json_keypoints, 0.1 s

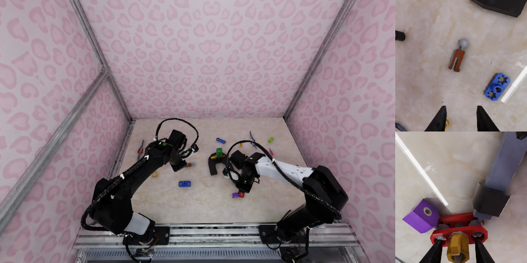R 199 -157 49, -2 -2 -100, 86 -51 0, 36. L 296 160 138, 32 -15 -94, -85 -48 -21, 35. Camera -133 67 872, 66 0 -75, -1 -100 -1
{"right": {"points": [200.8, -154.1, 169.0, 174.8, -142.3, 49.1, 223.2, -170.8, 48.9]}, "left": {"points": [258.4, 177.7, 250.0, 273.1, 146.2, 131.9, 319.8, 172.8, 143.5]}}

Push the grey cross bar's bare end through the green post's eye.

{"right": {"points": [200.9, -153.1, 164.6, 173.6, -143.1, 44.8, 222.1, -171.9, 44.7]}, "left": {"points": [258.3, 177.5, 249.9, 273.0, 146.2, 131.8, 319.9, 172.9, 143.5]}}
